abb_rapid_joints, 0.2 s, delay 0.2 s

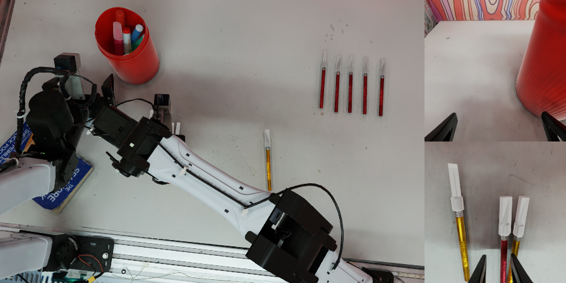R joints 63 137 117 -65 8 58, 240 118 27, 15 1 -99, 9 -100 0, 26. L joints -2 91 20 43 -4 -1, 378 304 57, 89 4 -45, 4 -100 -1, 93. Camera 140 4 746, 18 2 -98, 11 -99 0
T_ROB_R: MoveAbsJ [63.2,137.4,117.5,-65.5,7.7,57.9], vmax, fine, tool0;
T_ROB_R: g_MoveTo 26.4;
T_ROB_L: MoveAbsJ [-2.0,90.9,20.4,43.5,-4.0,-1.4], vmax, fine, tool0;
T_ROB_L: g_MoveTo 92.6;

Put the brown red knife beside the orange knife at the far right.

T_ROB_R: MoveAbsJ [63.2,140.9,117.7,-65.5,7.5,57.9], vmax, fine, tool0;
T_ROB_R: g_MoveTo 25.7;
